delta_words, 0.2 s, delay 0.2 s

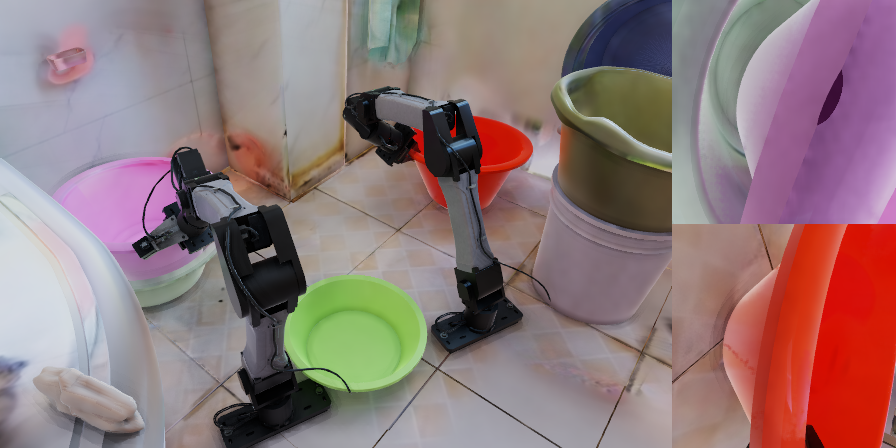R 202 701 1129, 65 62 44, 57 -78 26, 19. L -317 698 795, -48 78 40, -55 -63 55, 23. Camera 875, 0 64 77, 100 0 0

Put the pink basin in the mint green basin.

R right 1 up 2 away 1 tipaway 0 close 19 L right 6 down 42 near 20 tipnear 6 ccw 1 tipright 5 close 23
